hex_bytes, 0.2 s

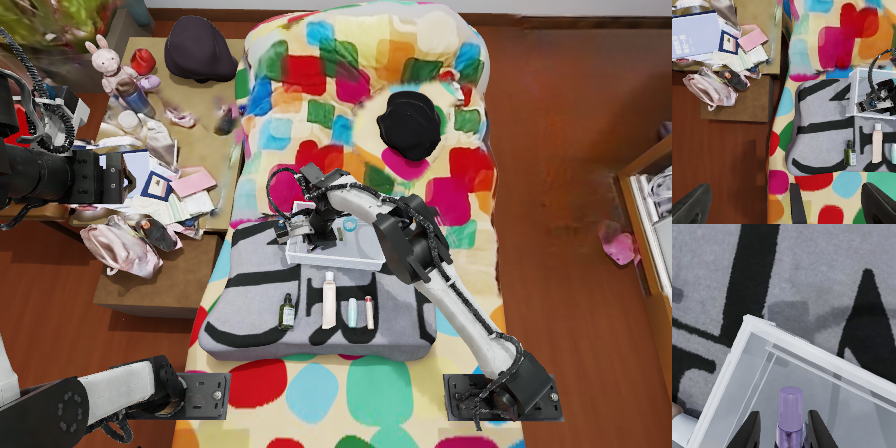R -67 911 399, -36 91 -23, -34 10 93, 30. L -349 471 306, 0 88 48, 100 -1 0, 94. Camera 964, 1 89 45, 100 -1 0

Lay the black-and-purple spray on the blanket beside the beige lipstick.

7E18058437FE7FD7F4AFE800800800800800800000
